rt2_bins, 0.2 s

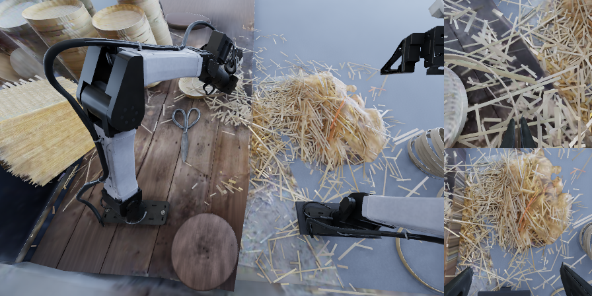R 274 -359 321, 50 -2 -86, -1 -100 1, 92. L 467 27 94, 49 -36 -79, -58 -81 1, 5. Camera -68 20 573, 48 5 -88, 5 -100 -3

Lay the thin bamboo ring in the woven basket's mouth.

0 128 128 128 128 128 128 0 144 146 132 128 128 136 255
